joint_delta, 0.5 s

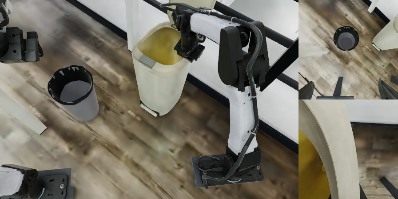R joints 12 131 101 -57 15 53, 451 -254 379, 12 -23 -97, -66 -74 10, 21. L joints -17 78 100 -85 -7 -15, 273 250 674, 47 -1 -88, 0 -100 1, 92. Camera -73 -14 1080, 44 -7 -89, -9 -100 3

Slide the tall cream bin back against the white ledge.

R493521514573514507479
